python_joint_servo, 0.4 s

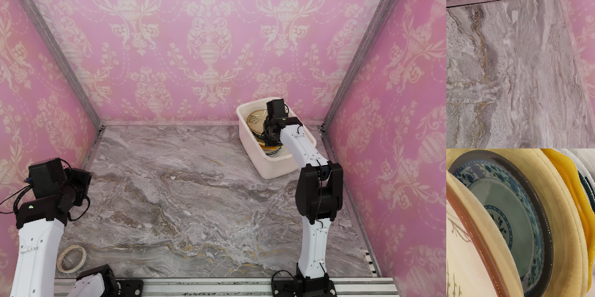R joints 8 120 108 -42 5 96, 543 -240 152, 58 -1 -82, -82 -1 -58, 7. L joints 17 54 54 -41 2 -61, 282 389 237, 73 20 -65, 68 -30 67, 29. Camera -109 -46 883, 62 0 -78, 0 -100 0
right.servo_j([0.143, 2.100, 1.881, -0.732, 0.091, 1.683])
right.gripper.move(0.007)
left.servo_j([0.304, 0.937, 0.946, -0.716, 0.035, -1.063])
left.gripper.move(0.029)

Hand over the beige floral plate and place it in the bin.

right.servo_j([0.131, 2.080, 1.805, -0.642, 0.093, 1.686])
right.gripper.move(0.000)
left.servo_j([0.299, 0.943, 0.941, -0.742, 0.005, -1.054])
